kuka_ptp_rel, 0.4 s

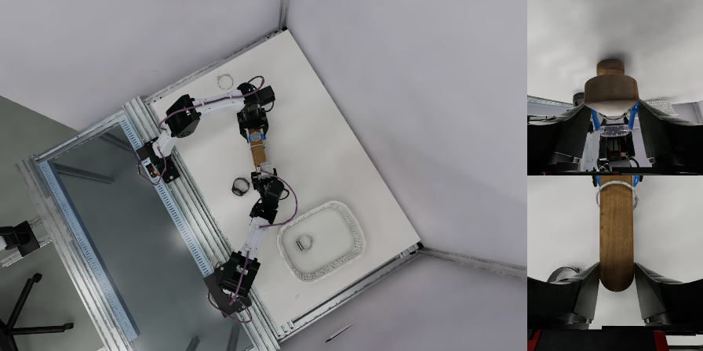R joints 36 108 61 10 -29 -19, 340 36 82, 28 81 -52, 94 -33 -1, 49. L joints -5 126 100 -67 21 -75, 393 180 74, -6 -35 -93, 94 -33 6, 66. Camera 246 -106 1397, 7 10 -99, 86 -51 1

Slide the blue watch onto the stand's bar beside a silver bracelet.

R: GRIP(37.7)
L: PTP_REL {A1 -0.06, A2 0.09, A3 0.02, A4 0.08, A5 -0.06, A6 -0.19}
L: GRIP(51.2)
